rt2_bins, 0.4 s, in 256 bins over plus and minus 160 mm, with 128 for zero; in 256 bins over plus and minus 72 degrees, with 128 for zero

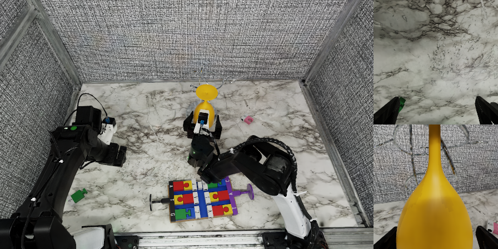R 425 -31 140, 98 -22 4, -22 -98 -1, 93. L 260 303 141, 25 -5 -97, -18 -98 0, 93. Camera -92 49 844, 57 -1 -82, -2 -100 0

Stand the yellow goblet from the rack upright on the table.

0 129 128 128 128 128 128 0 128 128 128 128 128 128 0
